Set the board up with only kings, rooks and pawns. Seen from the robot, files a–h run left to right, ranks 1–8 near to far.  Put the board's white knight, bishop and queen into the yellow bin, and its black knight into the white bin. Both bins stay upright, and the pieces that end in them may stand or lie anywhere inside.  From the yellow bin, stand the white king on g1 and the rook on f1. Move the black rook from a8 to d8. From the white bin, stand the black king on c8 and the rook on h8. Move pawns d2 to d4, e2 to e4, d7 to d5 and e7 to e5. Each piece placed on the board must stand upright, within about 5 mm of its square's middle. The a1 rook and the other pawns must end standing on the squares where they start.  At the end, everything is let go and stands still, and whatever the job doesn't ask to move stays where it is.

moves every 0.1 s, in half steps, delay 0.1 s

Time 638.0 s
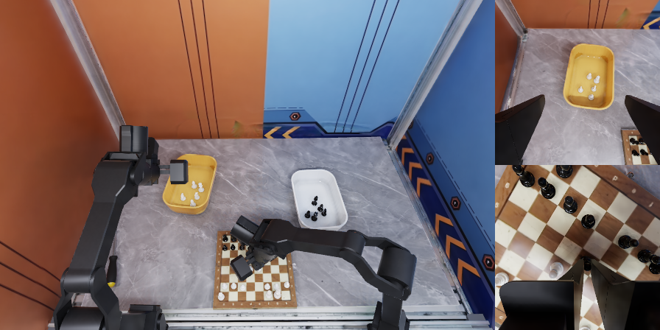C549 R509713334488598518583500556006 L439650374500575566600499501086

R499502498500500500515
R500502500500500500509
hold
hold
hold
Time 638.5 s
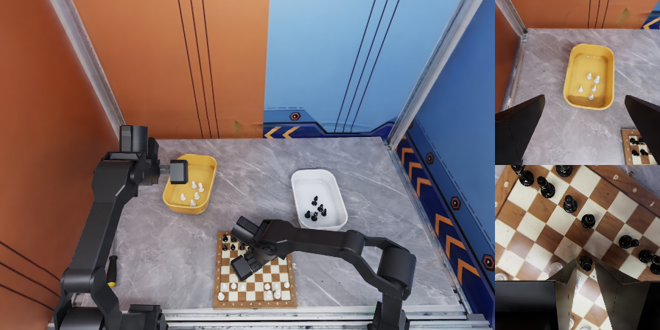C549 R509714334488598518583500556020 L439650374500575566600499501086

hold
R501494502
R498488504500496500500
R484474528507470505500
R472462551515444510500
R475472549513446511500
R480484534509460508500
R490494515503480505500
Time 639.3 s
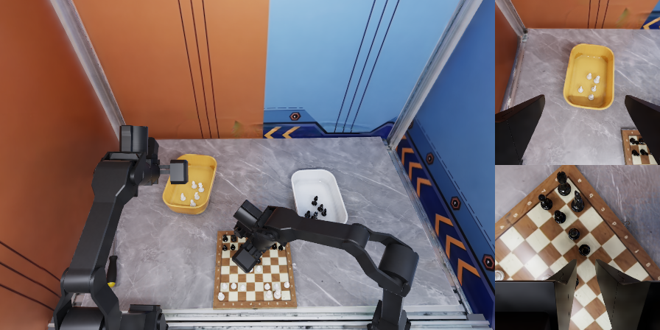C549 R505708343477595520562499579020 L439650374500575566600499501086

R496498505501492502500
hold
hold
hold
hold
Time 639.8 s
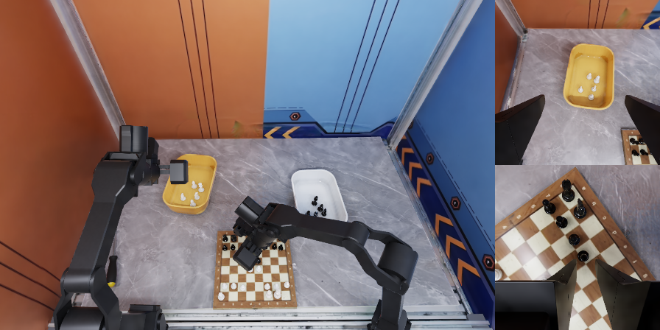C549 R504708344474595519557499582020 L439650374500575566600499501086

R497504499
R497508502
R492518502
R491524505
R495524503
R498518501
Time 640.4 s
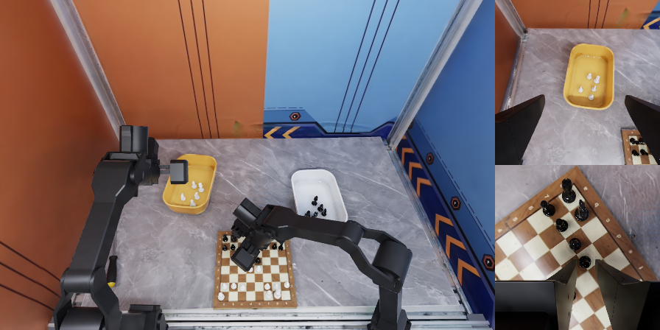C549 R502711344474595519557499582020 L439650374500575566600499501086

R501512497
R500506500
R500502500500500500486
R500500500500500500486
hold
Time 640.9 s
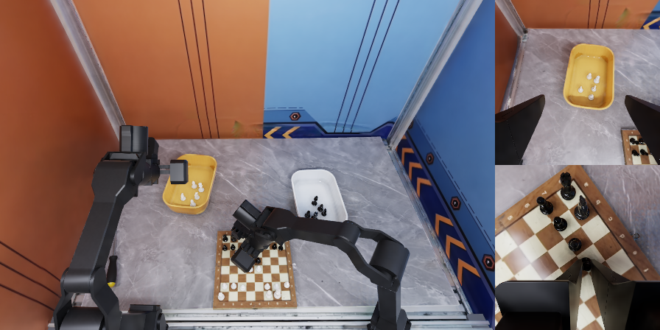C549 R502713344474595519557499582007 L439650374500575566600499501086

hold
R501500497
hold
R499492491500480500500
R500484484502464499500
R501480469502438499500
R499476462502422499500
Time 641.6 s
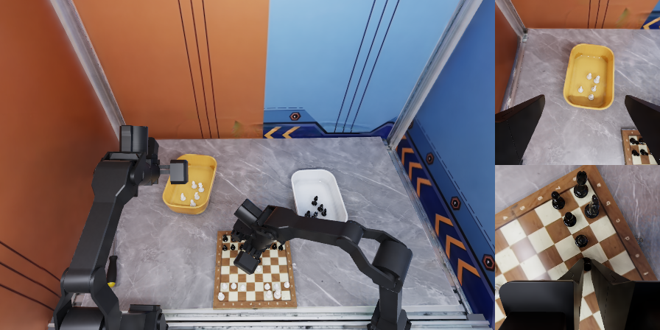C549 R502712342472595514542499591006 L439650374500575566600499501086

R498480457502418499500
R499486462503422501500
R499492475502448499500
R500496484500470500500
R499498494500490500500
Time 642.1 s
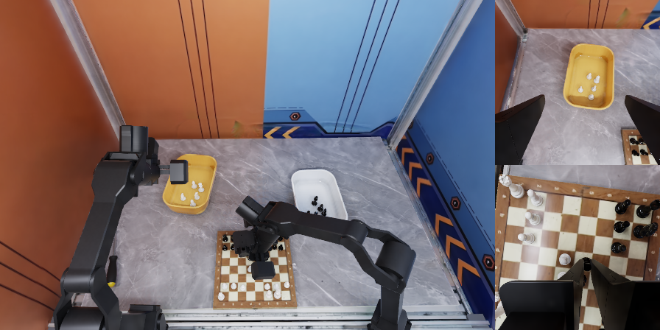C549 R502708334469595496485499599006 L439650374500575566600499501086

hold
hold
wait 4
R502504499
R500508500
R501518502
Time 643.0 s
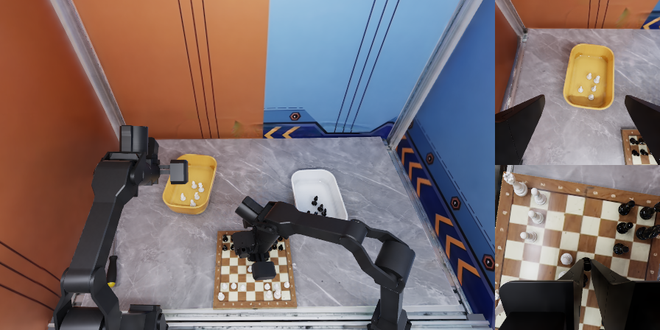C549 R502708333469595495482499598006 L439650374500575566600499501086

R500524500
R502524499
R500518500
R501510502
R502508499
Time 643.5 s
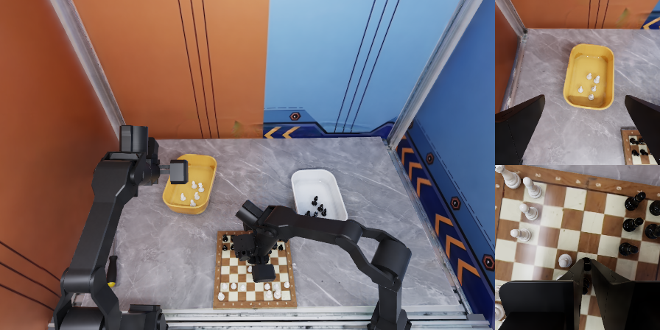C549 R502713333469595495482499598006 L439650374500575566600499501086

R501502502500500500508
R500500500500500500508
R500482500500502500505
R499462503
R482458529498516501507
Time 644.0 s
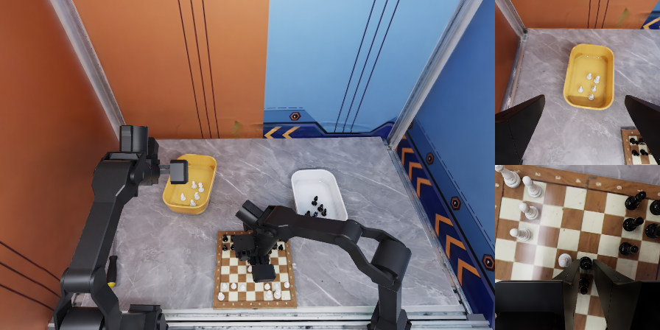C549 R502712334469595495482499598014 L439650374500575566600499501086

R467464551498530501507
R451480576498542501500
R445492589500548500500
R459496565501536502500
R478500538500522500500
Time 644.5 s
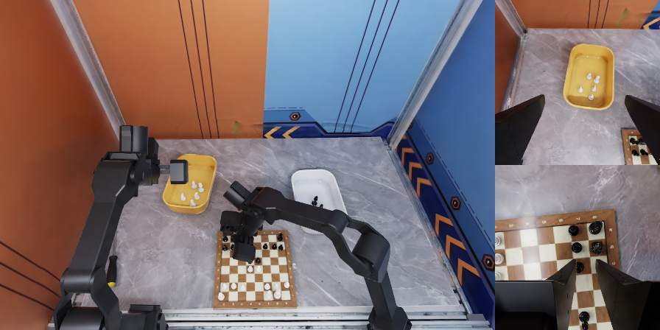C549 R493706349469595504512499599021 L439650374500575566600499501086

R492502514500508500500
R498502504
hold
hold
hold
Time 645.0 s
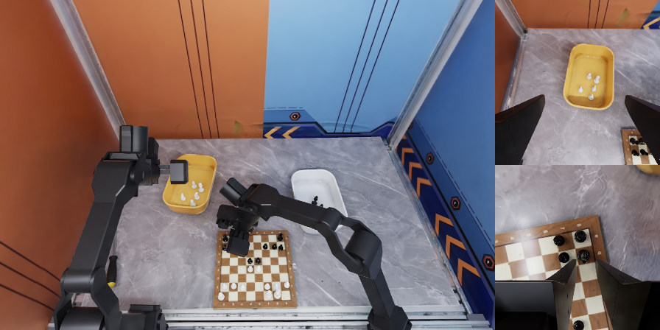C549 R491706352469595507518499598021 L439650374500575566600499501086

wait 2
R498506501
R494510501
R491518505
R489524504
R493524504
R497520502
R501512502
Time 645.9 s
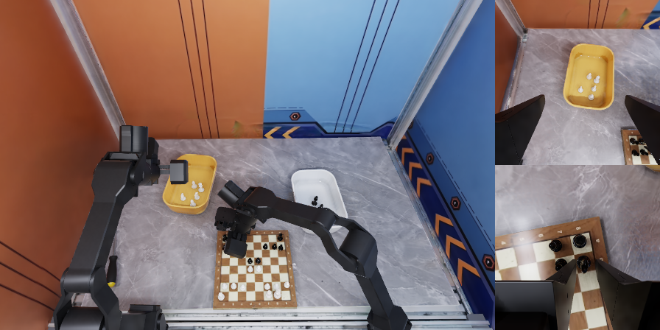C549 R489711353469595507518499598021 L439650374500575566600499501086

R500506500
R500502500498500501484
R500500500498500501484
hold
hold
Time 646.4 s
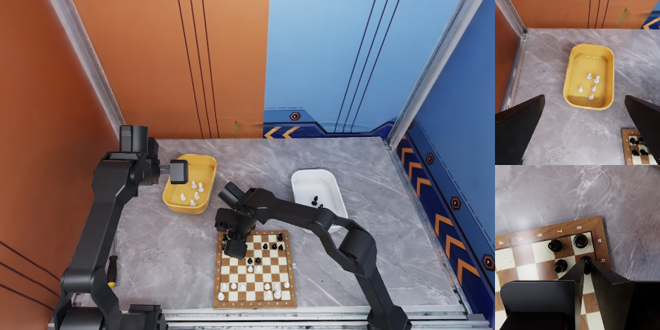C549 R489712352469595506518499598005 L439650374500575566600499501086

R502486499
R502472499
R500462500500500500506
R499460498
R498474501
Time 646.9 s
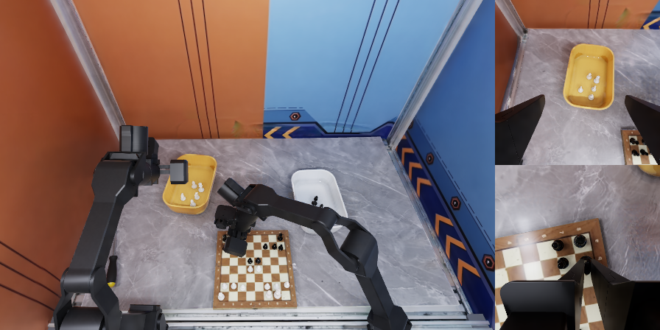C549 R489707352469595506518500598005 L439650374500575566600499501086

R498490501
hold
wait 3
R503484501
R502468499
R518456511502504499500
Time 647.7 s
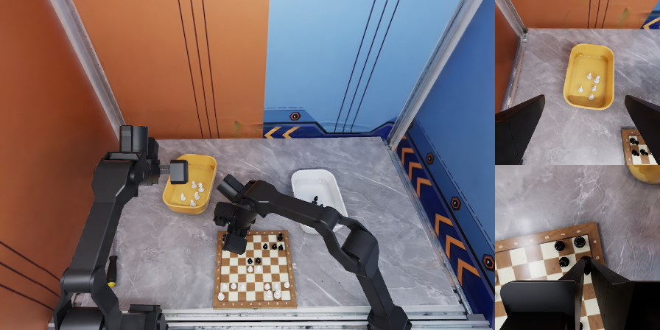C549 R489703353469595506518500598005 L439650374500575566600499501086

R531450522500508500500
R561468546500514500500
R585488564500516500500
R603502575500520500500
R607502579502522499500
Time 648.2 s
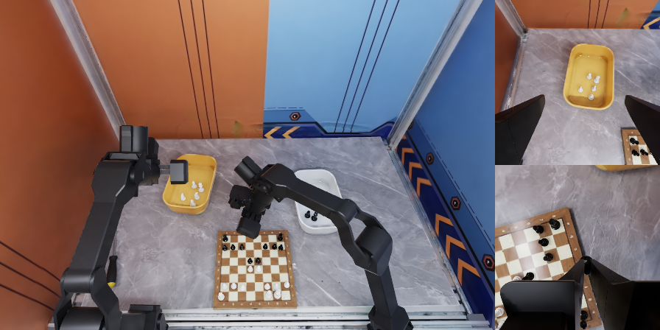C549 R503696363470595509528500596005 L439650374500575566600499501086

R608500576500522500500
R609500578500522500500
R606500577500520500500
R606498577502520499500
R609500578500522500500
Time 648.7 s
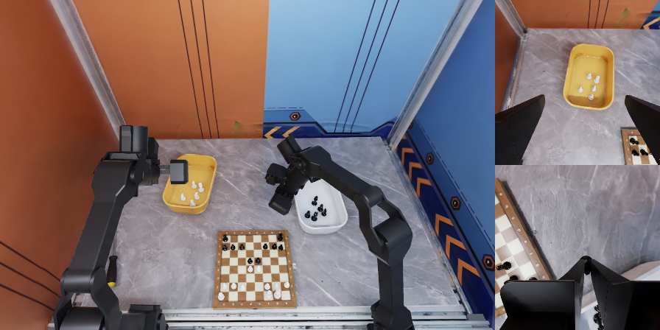C549 R529696382472595515546499589005 L439650374500575566600499501086

R609500578500522500500
R595520570500520500500
R581540562500516500500
R550568538500510500500
R527578524
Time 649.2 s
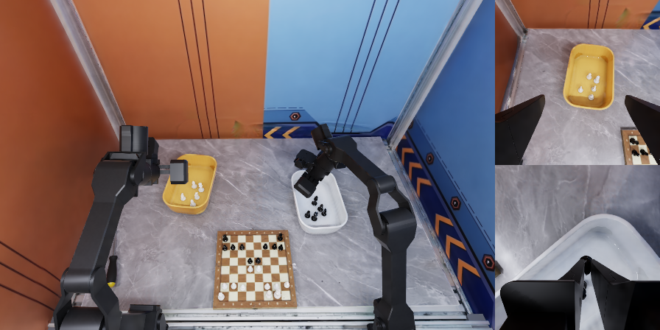C549 R553701399475595519560500580005 L439650374500575566600499501086

R508570509
R502556503
R498530501
R502516499
R502506499500500500516
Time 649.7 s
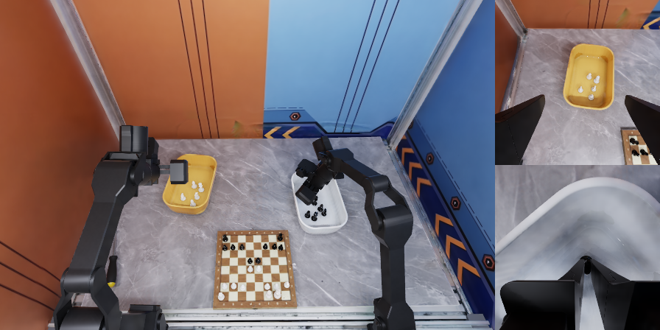C549 R555715400475595520560499580005 L439650374500575566600499501086

R502502499500500500516
R502488499500500500510
R502474499
R512450484
R521438467
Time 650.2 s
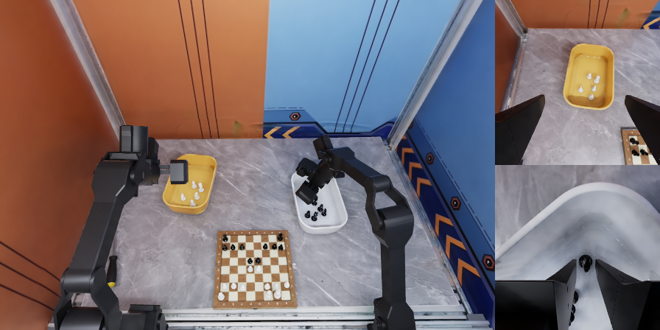C549 R555712400475595520560499580020 L439650374500575566600499501086

R534458451
R541484439
R531502454
R517500474
R506500490
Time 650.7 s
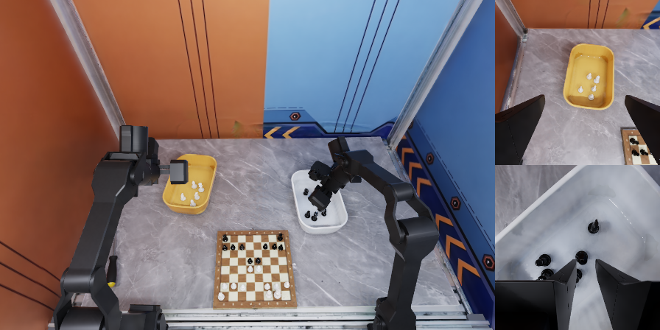C549 R563705389475595520560499580020 L439650374500575566600499501086

R503500498
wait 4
R498506501
R498512501
R495522503
R494530506
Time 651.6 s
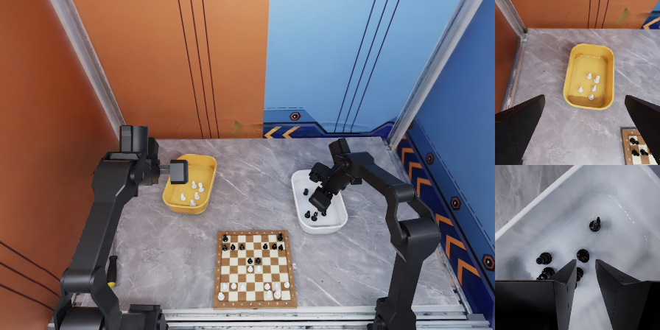C549 R563706389475595520560499580020 L439650374500575566600499501086

R494526506
R497520502
R500512500
R500506500
R498502501500500500487
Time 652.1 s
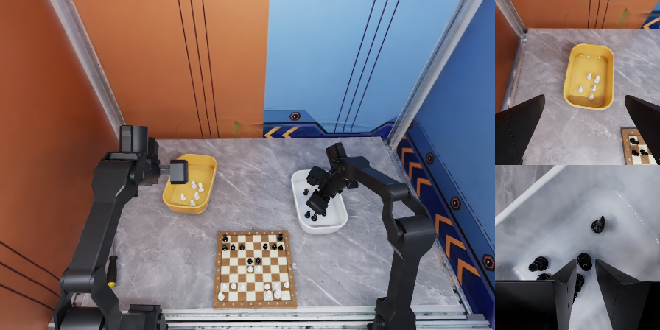C549 R562711389475595520560499580020 L439650374500575566600499501086

R500502500497502499487
hold
hold
R502488499
R499478498
